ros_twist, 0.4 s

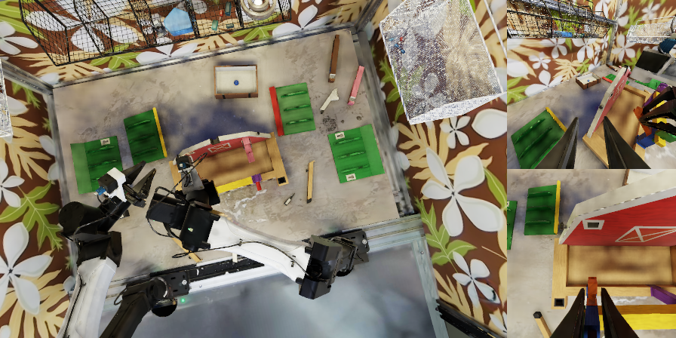R 298 75 157, 50 3 -87, 7 -100 1, 21. L 360 194 208, 66 -74 -17, -74 -67 7, 34. Camera 248 -70 867, 8 -2 -100, -21 -98 0

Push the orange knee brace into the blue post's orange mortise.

right_twist: {linear: {x: -0.001, y: -0.001, z: -0.001}, angular: {x: 0.00, y: -0.01, z: 0.00}}
right_gripper: {position: 0.021}
left_twist: {linear: {x: 0.000, y: 0.000, z: 0.000}, angular: {x: 0.00, y: 0.00, z: 0.00}}
left_gripper: {position: 0.034}
